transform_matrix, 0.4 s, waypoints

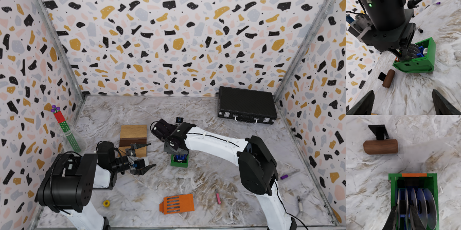R 357 36 87, 50 -8 -86, -13 -99 1, 19. L 307 151 94, 42 -89 -18, -75 -22 -62, 84. Camera -136 88 848, 66 -4 -75, -2 -100 3
right matrix: 0.855 -0.133 0.502 0.357 -0.109 -0.991 -0.075 0.036 0.508 0.010 -0.861 0.087; gripper: 0.019
left matrix: -0.512 -0.751 0.416 0.307 -0.398 -0.222 -0.890 0.151 0.761 -0.621 -0.185 0.094; gripper: 0.084

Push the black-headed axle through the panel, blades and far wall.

right matrix: 0.854 -0.133 0.503 0.345 -0.111 -0.991 -0.075 0.038 0.508 0.008 -0.861 0.106; gripper: 0.018
left gripper: 0.045
